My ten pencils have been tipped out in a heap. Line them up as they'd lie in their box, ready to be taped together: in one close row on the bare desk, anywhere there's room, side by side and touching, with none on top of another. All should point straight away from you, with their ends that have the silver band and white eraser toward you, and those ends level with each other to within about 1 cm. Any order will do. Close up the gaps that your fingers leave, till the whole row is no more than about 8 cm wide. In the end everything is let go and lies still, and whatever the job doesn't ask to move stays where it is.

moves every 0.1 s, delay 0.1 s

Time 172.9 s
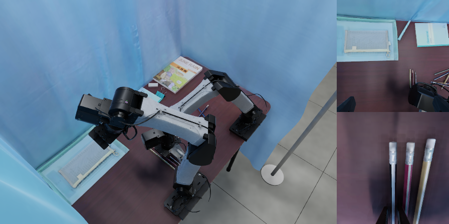C552 R493748376501600500433500426013 L448667360470585543567486573094

hold
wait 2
R500490500
R500480500
R500468500
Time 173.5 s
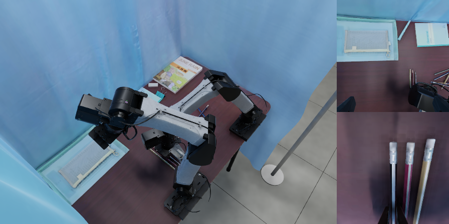C552 R493747376501600500433501426011 L448667360470585543567486573094

R501459501
R505456505500506500500
R509454509499512500500
R515457517499526500521
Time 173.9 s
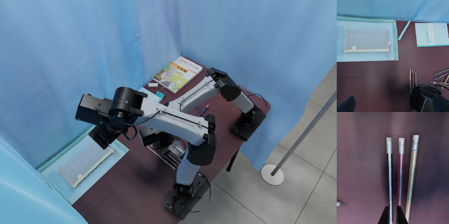C552 R492739375502600500432501426011 L448667360470585543567486573094

R518459522498538500521
R521466530497553500512
R526475535497563499500
R528484537496571499500
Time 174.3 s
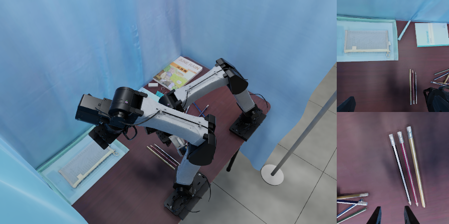C552 R497729382502600498411501454031 L448667360470585543567486573094

R527488536496575500500
R522492533495576503500
R517495531496576505500
R512501527496569507500
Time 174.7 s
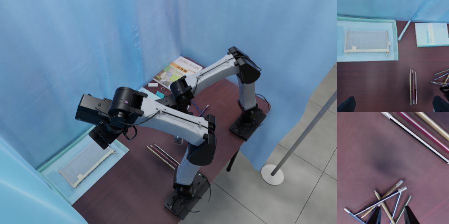C552 R508727395503600496403504523031 L448667360470585543567486573094

R509505523496563507500
R503510517497550508500
R498513512497539508500
R493508506498525508500
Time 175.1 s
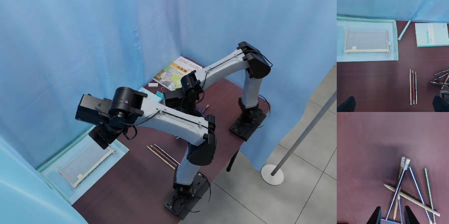C552 R515730403500600495430503572031 L448667360470585543567486573094

R490501503498515508500
R488495501499509508500
R490494501499505508500
R492495501499504507500
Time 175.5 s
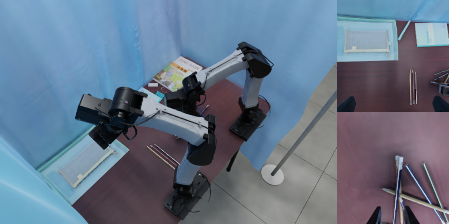C552 R515733404498600495441503581031 L448667360470585543567486573094

R493495501499503506500
R494495501499503506500
R494495501499503506500
R494495501499503506500
R495495502499503506500
R495495502499502506500
R495495502499502505500
R495495501499502505500
R495495501499502505500
R494495501499502506500
R494495501499502506500
R494495501499502506500
R494495501499502506500
R495495501499502505500
R495495501500502505500
R495495501499502505500
R494495501499502506500
R494495501499502506500
R494495501499502506500
R494495501499502506500
R494504502499503506500
R493514503498504507500
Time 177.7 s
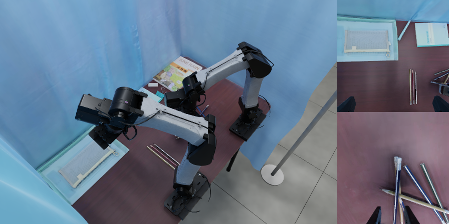C552 R514733404497600495442503582031 L448667360470585543567486573094

R494522502498504507500
R492525502499503507500
R489522500499503507500
R488521500499503507500
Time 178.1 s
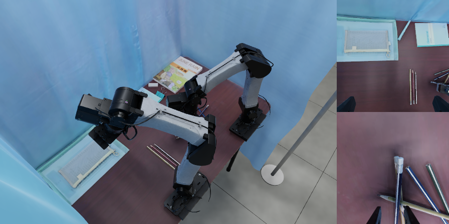C552 R516740404497600495443503582031 L448667360470585543567486573094

R489517500499503506500
R490515500499502506500
R490508500499502505500
R492504500499502505500
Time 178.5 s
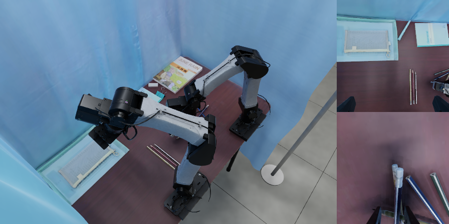C552 R514745404495600494444502583031 L448667360470585543567486573094

R493501501499502504500
R494500501499502504500
R495500501499502504500
R495501501499502504500
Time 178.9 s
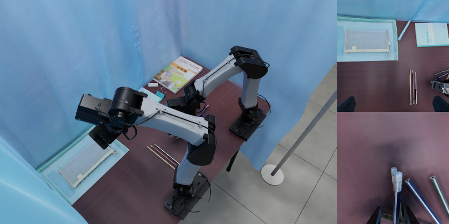C552 R514745404494600494444502583031 L448667360470585543567486573094

R495501501499502504500
R495501501500502503500
R496501501500502503500
R496500501500502503500
R496501502500502503500
R496501502500502503500
R496501502500502503500
R496501502500502503500
R496500502500502503500
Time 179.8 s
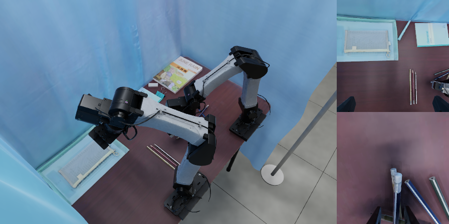C552 R513745404494600494444502583031 L448667360470585543567486573094

R497500501500502503500
R497501501500502503500
R497501502500502503500
R497500502500502502500
R497500502
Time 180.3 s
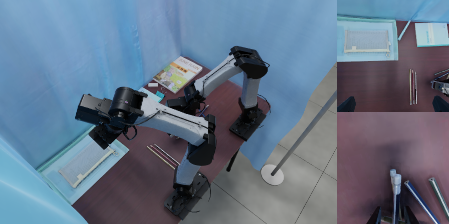C552 R513746404493600494444501583031 L448667360470585543567486573094

R497500501
R497500501
R497500502
R497500502
R497500501
R497499501
R497500502
R497500502500502502468
R497500501500501502468
R497500501500501502488
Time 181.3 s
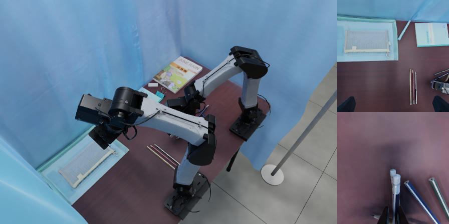C552 R513746404493600494444501583009 L448667360470585543567486573094

R497500502500502502495
R497500502500501502495
R497500502500501502495
R497490501
R498480502
R496466501500502503495
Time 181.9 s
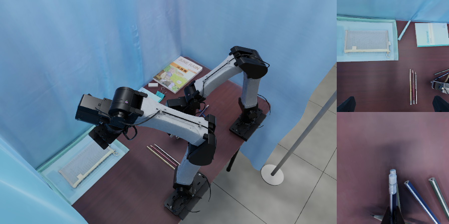C552 R513745404494600494444502583006 L448667360470585543567486573094

R495455501499502504495
R494456498500496504495
R497463495500490502495
R498474487501475500495
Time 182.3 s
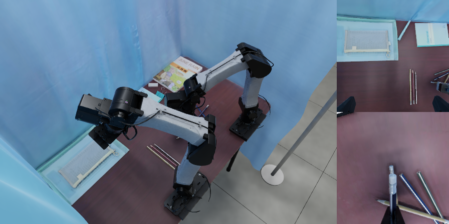C552 R511734403491599493442500582006 L448667360470585543567486573094

R497480481502463499495
R493486471503448498495
R492492466504439498495
R491497464504431498495
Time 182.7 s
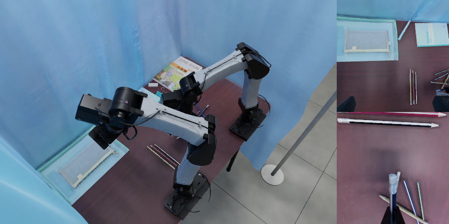C552 R507729396496600493414500550006 L448667360470585543567486573094

R492499464505426499495
R490504465505425500495
R490509467506426501495
R491515472506432502495
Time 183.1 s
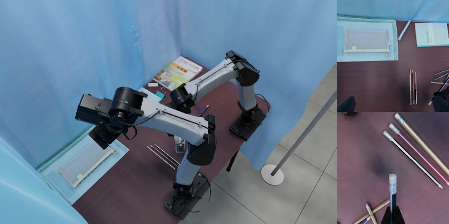C552 R504730384500600495401500490006 L448667360470585543567486573094

R491519476505438503495
R492525484504452503495
R490529487503463504495
R490528493502477504495
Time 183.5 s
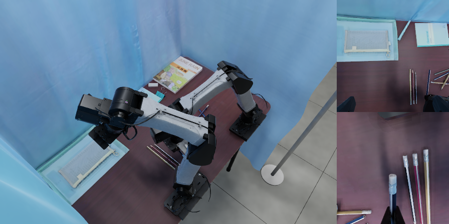C552 R502738375502600500425502434006 L448667360470585543567486573094

R493527497501486503495
R496523500501493503495
R497520500501496502495
R497516500501498502495
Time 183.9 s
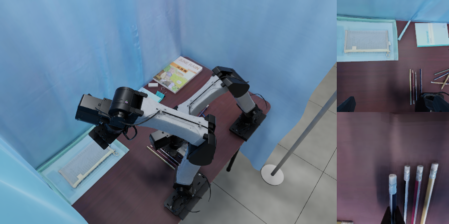C552 R501745374501600500432501427006 L448667360470585543567486573094

R498514500
R500508502
R501503502
R500501502
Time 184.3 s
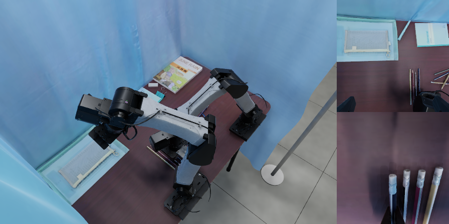C552 R500748374500600500432500427006 L448667360470585543567486573094

R501501502
R501501502
R501501502
R501501502
R501501502
R501501502
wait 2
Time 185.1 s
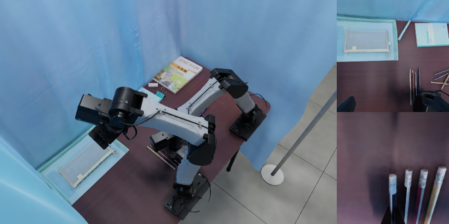C552 R500748374500600501433501426006 L448667360470585543567486573094

hold
hold
hold
R500499499499500501514
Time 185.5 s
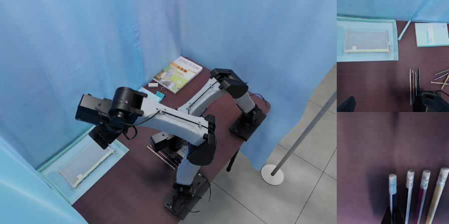C552 R500748375500600501433501426006 L448667360470585543567486573094

R500499499499500500505
hold
R499498499
R499498499
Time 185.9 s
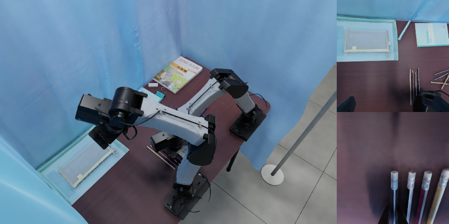C552 R501748375500600502433501426011 L448667360470585543567486573094

R499498499
R499498499
R499488499
R499478499
R499465499
R499453499
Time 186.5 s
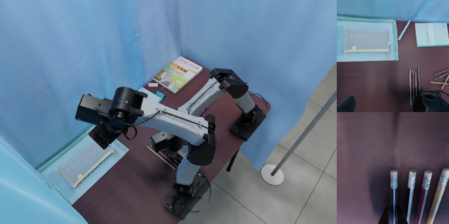C552 R501747375500600502433502426011 L448667360470585543567486573094

R505450508499506501500
R512453517499513500500
R525462538499528498511
R533470554499540496511
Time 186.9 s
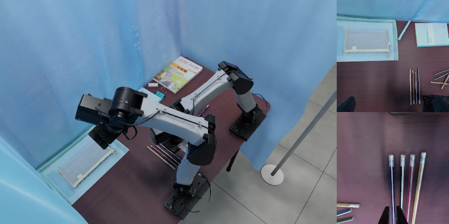C552 R501734376497600500430498429013 L448667360470585543567486573094

R543480571498554495506
R546485575497562496500
R548491576497567498500
R546495574496569499500
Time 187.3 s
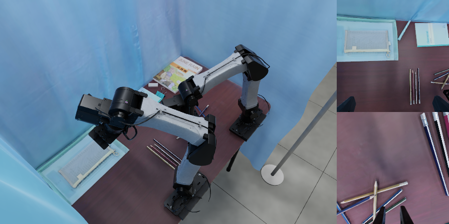C552 R514728400500600500404500473021 L448667360470585543567486573094

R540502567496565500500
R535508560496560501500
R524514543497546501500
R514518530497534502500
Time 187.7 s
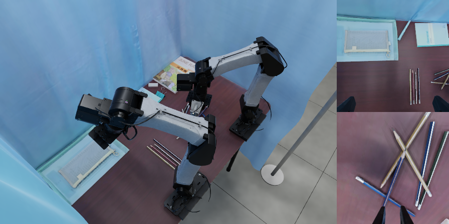C552 R529729424501600499408501539021 L448667360470585543567486573094

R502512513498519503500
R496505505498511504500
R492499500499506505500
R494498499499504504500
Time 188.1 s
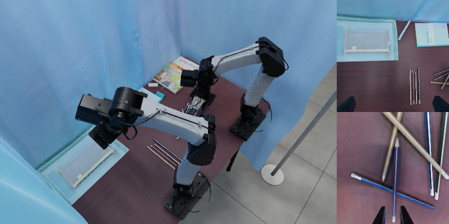C552 R532734429501600498417502556021 L448667360470585543567486573094

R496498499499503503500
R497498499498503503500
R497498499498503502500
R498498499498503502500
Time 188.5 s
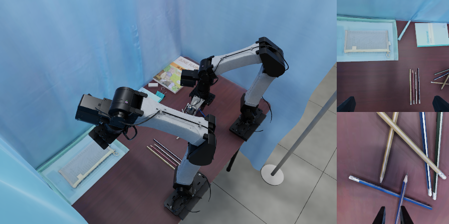C552 R532734429499600498418501557021 L448667360470585543567486573094

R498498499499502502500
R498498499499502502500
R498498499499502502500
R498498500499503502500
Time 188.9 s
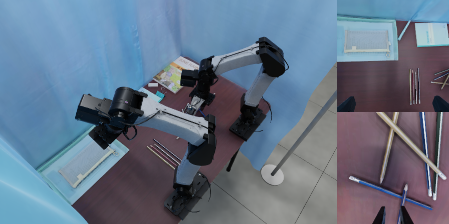C552 R532734429499600498418501557021 L448667360470585543567486573094

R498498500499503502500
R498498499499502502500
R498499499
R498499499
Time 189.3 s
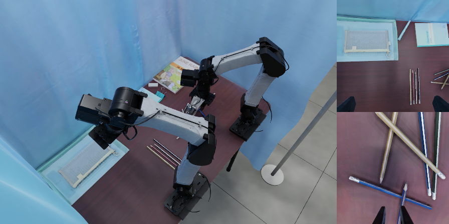C552 R531733429499600498418500558021 L448667360470585543567486573094

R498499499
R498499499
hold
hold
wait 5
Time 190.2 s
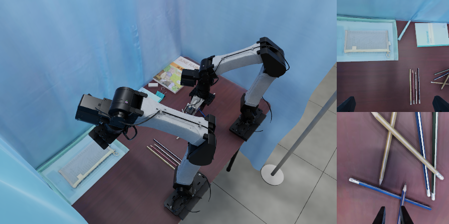C552 R531733429498600497419500558021 L448667360470585543567486573094

hold
R504505511500502500511
R507511521500503500511
R509515529500503500506
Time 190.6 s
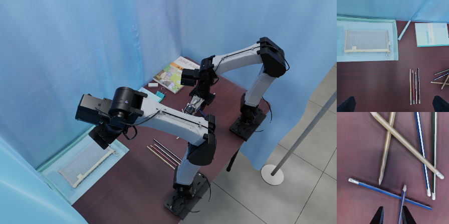C552 R532734431497600497420500561028 L448667360470585543567486573094

R508516530500501501500
R506516530500500501500
R507518530499499501500
R504519520
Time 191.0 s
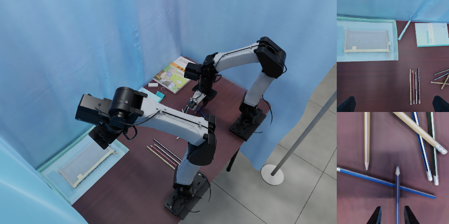C552 R535738441496600497426500567031 L448667360470585543567486573094

R501519510500496500500
R497519502500495500500
R497520500500496500500
R497519500500496500500
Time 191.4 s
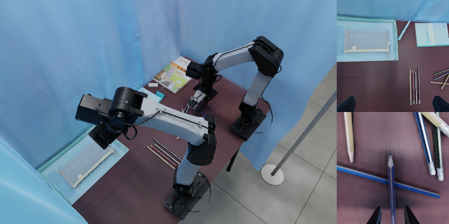C552 R537743445496600496426500567031 L448667360470585543567486573094

R497517500500497500500
R497510500500497500500
R497505500
R499503499
